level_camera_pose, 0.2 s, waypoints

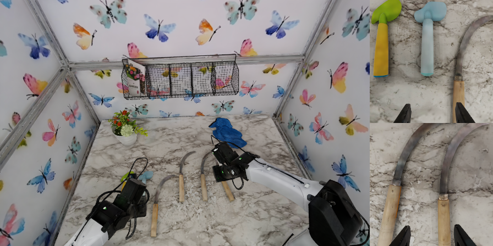R 152 740 377, -9 93 37, 97 0 24, 48. L -197 733 247, -1 89 46, 100 -2 6, 47. Camera 831, -1 73 68, 100 1 0
R538685344491593537597500524048 L451683312499589546600498506047

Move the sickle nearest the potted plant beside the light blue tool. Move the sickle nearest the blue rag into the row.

R542688344488592538595500530049 L458684311499590543600498508048
